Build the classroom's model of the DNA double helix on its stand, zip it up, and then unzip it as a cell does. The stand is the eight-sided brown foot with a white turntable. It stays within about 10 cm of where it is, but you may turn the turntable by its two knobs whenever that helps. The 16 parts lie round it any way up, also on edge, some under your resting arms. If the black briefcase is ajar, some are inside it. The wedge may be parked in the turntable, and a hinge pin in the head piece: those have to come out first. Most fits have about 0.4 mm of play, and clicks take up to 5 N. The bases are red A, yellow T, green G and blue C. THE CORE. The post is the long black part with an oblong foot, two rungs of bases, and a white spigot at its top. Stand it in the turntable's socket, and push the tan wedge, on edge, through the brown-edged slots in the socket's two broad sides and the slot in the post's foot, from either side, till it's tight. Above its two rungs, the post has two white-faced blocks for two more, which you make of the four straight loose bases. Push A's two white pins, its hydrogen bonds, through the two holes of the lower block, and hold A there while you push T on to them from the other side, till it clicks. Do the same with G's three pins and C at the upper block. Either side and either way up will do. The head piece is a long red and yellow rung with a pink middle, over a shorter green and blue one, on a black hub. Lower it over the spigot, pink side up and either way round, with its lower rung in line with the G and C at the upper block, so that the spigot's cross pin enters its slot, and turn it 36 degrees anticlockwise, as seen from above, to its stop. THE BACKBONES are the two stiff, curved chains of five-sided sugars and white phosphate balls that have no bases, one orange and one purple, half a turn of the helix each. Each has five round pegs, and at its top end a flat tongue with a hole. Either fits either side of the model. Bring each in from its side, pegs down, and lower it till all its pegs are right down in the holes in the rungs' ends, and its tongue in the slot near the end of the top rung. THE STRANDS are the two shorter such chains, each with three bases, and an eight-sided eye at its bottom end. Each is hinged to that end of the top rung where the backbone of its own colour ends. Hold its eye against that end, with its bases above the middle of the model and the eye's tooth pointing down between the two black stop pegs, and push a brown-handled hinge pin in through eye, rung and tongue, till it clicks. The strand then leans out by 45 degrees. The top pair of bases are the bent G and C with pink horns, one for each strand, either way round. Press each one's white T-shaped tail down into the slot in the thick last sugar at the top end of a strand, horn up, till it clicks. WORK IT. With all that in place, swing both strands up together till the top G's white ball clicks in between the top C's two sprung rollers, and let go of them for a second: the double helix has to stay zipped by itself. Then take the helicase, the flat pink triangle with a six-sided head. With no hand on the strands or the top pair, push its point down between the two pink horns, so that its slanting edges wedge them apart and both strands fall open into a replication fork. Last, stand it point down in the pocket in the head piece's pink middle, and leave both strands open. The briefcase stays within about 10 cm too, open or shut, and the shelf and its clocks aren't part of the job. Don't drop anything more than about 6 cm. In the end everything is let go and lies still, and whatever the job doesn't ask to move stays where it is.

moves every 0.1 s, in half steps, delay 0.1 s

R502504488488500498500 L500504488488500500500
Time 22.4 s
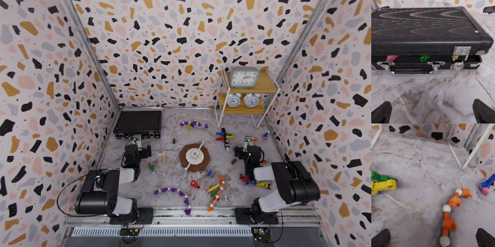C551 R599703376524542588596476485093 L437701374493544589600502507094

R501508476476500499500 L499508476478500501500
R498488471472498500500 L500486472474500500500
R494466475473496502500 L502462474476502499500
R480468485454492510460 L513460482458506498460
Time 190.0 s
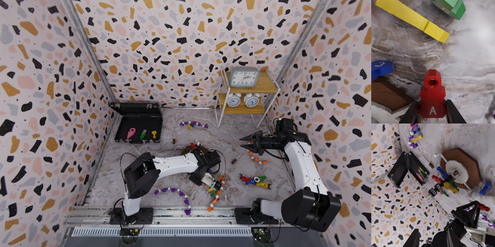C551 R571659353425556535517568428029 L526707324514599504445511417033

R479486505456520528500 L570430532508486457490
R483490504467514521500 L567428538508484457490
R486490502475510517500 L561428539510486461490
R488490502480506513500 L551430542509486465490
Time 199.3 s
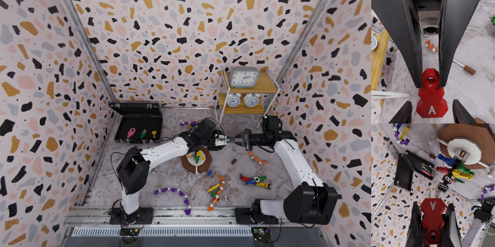C551 R560661358420553530501551414015 L554667360579552532500553415048

L445482478494494501500
R495502518536484491490 L425474463487492506484
R491502533573468482490 L408462452480488509484
R486518538595456475490 L382462481469468508492
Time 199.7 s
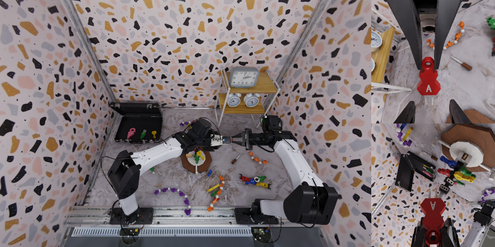C551 R560661359421552533504557418015 L547662357578552533502552415036

R479532533601450472490 L361476514458448508500
R474536525601448472490 L356526560450430509500
R473534522601448472490 L364566587444420510500
R471532516601448472490 L376584587446420508500
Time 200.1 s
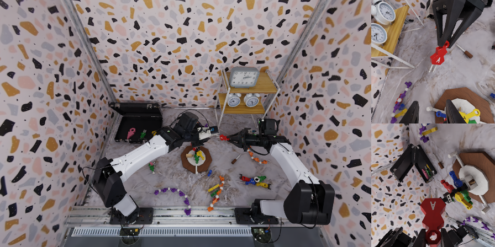C551 R558666364420547538527583452015 L529656361570558542522539410032

R472532514601448472490 L386590578449424507500
R471534508601450472490 L375596571449420507500
R471536504601450472490 L363596569449414507500
R470536498601452472490 L347594563449408505500
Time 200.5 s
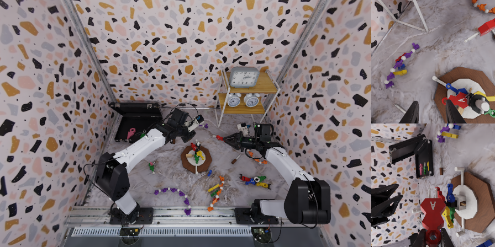C551 R555672365418541540545589500015 L512668376550571550554519418032

R471534494601454472490 L342594556451406505500
R471536488597456474490 L336590541453404503500
R472536482591458475490 L336586531455404504500
R477532480574466480490 L336582517457408504500
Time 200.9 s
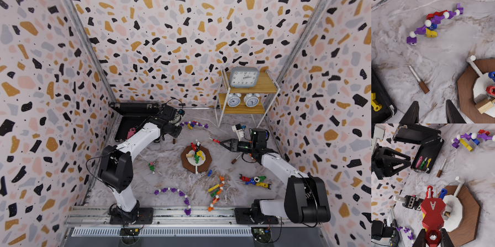C551 R551678363415535540552568551015 L486683387524584549588502453032

R481528481557472486490 L339578509461410506500
R484522484548476489490 L371564498469430506500
R484522484544478488490 L404550490475448506500
R483522479540478490490 L427538485481460505500
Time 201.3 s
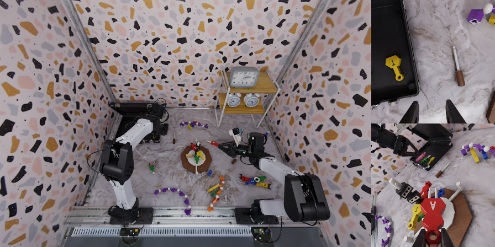C551 R550681361414532540551551569015 L467692391508590542599498485032

R483522477538480491490 L433534486483462506500
R485522478536480491490 L435536491483464506500
R485522478534482491490 L436540495483466506500
R485518480531482492490 L442542496485470506500
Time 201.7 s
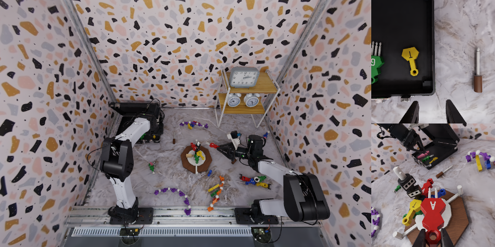C551 R548683359413530539548535581015 L459696392502592538600498501032

R485520478529484494490 L444542494485472506500
R487520478527484494490 L456538494487480506500
R485520476527484494490 L468534499489486506500
R485518478525484494490 L474532498491490505500
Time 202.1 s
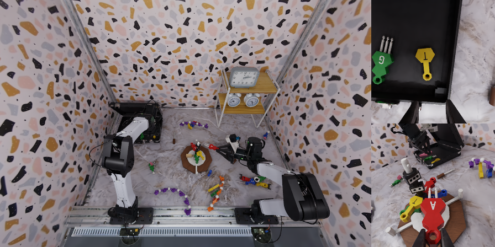C551 R547684357412527539544519588015 L453702394498594534599498512032

R485520476521486495490 L478532501491490505500
R486522474517486496490 L478524497491490505500
R488522474515488496490 L481518493493492505500
R486524472515486496490 L482512487493494505500
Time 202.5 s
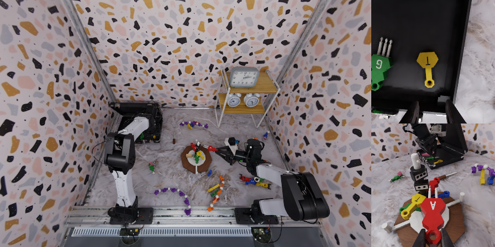C551 R546685356411526538541510591015 L453704396497595533599498513032

R486522472517486496490 L482508485493494505500
R488520474510488497490 L482510485493494505500
R491518480506492499490 L482510485493494505500
R494514485502492498490 L484508486493494505500
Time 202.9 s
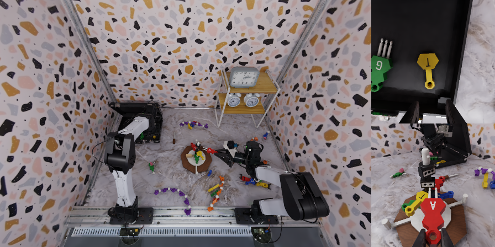C551 R545686354410525537538502592015 L452704396497594533599498514032

R494514485500494500490 L488508484493496505500
R494516485498494500490 L492508487493498503500
R494516485496494499490 L497508490
R496516487496494499490 L499506494
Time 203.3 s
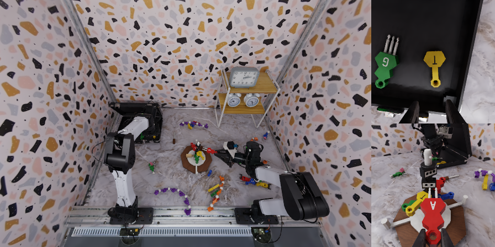C551 R544687353410524536537500593015 L451705395494595531599501516032

R497510492 L501506496
R499506494 L501504496
R499504496 L500504498
R501504496 L500504498
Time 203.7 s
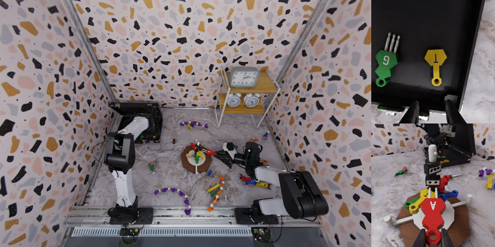C551 R544688352409525534535501594015 L450705394494595530599501516032

R500502498 L500504498
hold
hold
hold
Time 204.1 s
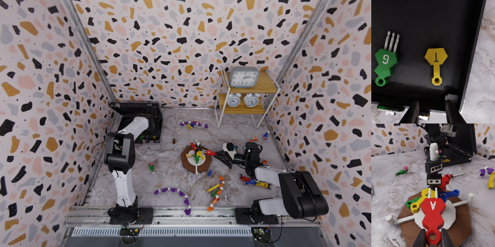C551 R544688352409525534535502594015 L450705394494595530599501516032

hold
hold
hold
L502514514506498501500
L502526527510496501500
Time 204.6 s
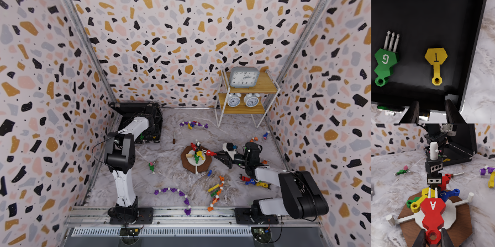C551 R544689351409525533535502594015 L450706394494595530599501516032

L503532535514496502500
L504528529510496503500
L507520523510498503500
L507512519508498501500
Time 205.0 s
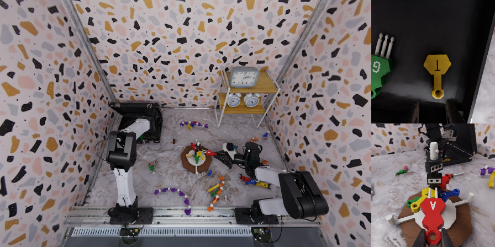C551 R544689351409525533535502594015 L450712397492595531598502518032

L506512513
L506512511504500501500
L507514509
L507514509
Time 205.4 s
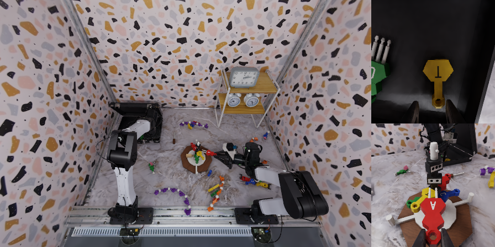C551 R544689351409525533535502594015 L450715397492594532598502519032

L507510507502500502500
L507506507
L507500507
L507494509
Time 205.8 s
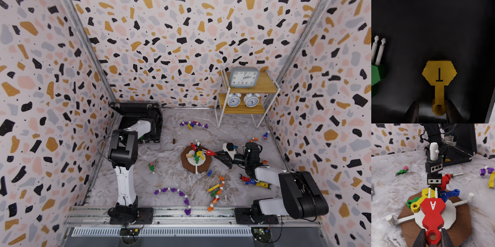C551 R544688351409525534535502594015 L450717397491595531598503519032

L507492509
L507492509
L507492509
L509494509
L507494507
L507494507
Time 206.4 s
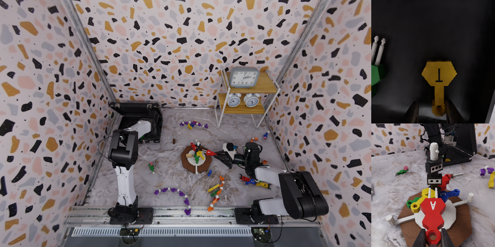C551 R544688351409525534535502594015 L450717397491595531598503519032

L503494507
L501494506
L499496504
hold
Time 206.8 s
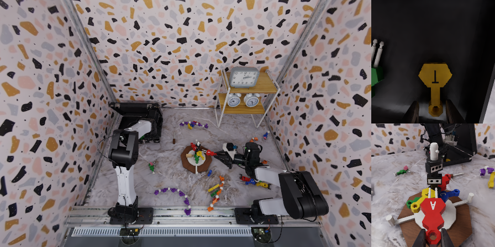C551 R544688351409525534535502594015 L451716398491594533598503519032

hold
hold
L500502498500500500468
L500500498500500500468
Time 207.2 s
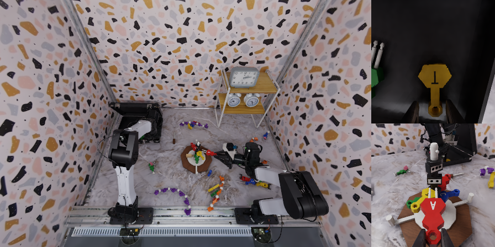C551 R544688351409525534535502594015 L451716398491594533598503519023

L500502498500500500486
L500502498500500500486
L500502498500500500486
L498488484496500501490
L497474467492500501490
L497458463494500501490
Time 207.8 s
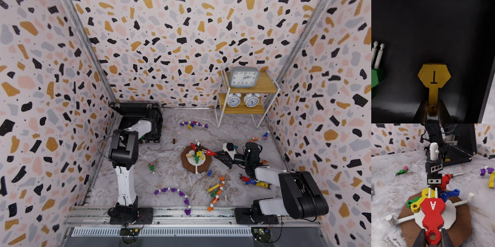C551 R544688351409525534535502594015 L451716398491594533598503519015

L500442462
L502436460502500500490
L502436458
L501444452
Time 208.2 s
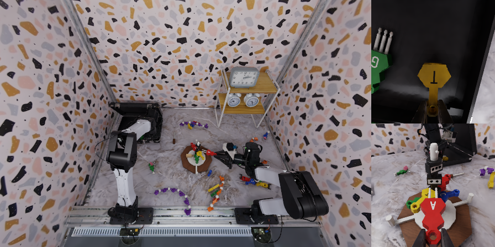C551 R544688352409525534535502594015 L451711394491595531598504519015

L499448451502500498490
L498462461
L498472473
L500480486
